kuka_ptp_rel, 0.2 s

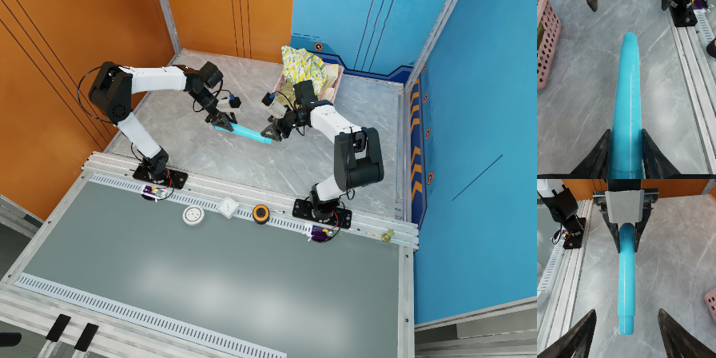R joints 30 69 46 -29 -41 -39, 202 -58 157, 7 80 -59, 100 -9 -2, 71. L joints -27 82 54 -43 37 60, 215 80 115, -5 -65 -75, -100 7 0, 35. Camera -461 -240 888, 52 14 -84, 26 -97 0

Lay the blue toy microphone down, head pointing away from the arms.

R: GRIP(69.7)
L: PTP_REL {A1 -0.16, A2 -0.35, A3 -0.31, A4 0.35, A5 -0.17, A6 -0.50}
L: GRIP(0.0)
